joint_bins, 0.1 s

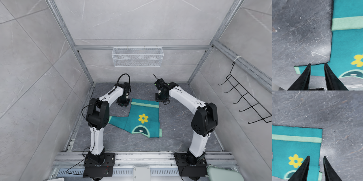R joints 26 112 98 -62 7 29, 398 -139 131, 26 -1 -96, -9 -100 -1, 33. L joints -22 121 99 -69 -1 -6, 378 167 72, -1 1 -100, -24 -97 -1, 33. Camera -47 64 799, 64 0 -77, 0 -100 0

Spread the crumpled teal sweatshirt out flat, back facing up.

128 130 128 127 126 129 92 126 132 133 127 127 126 93
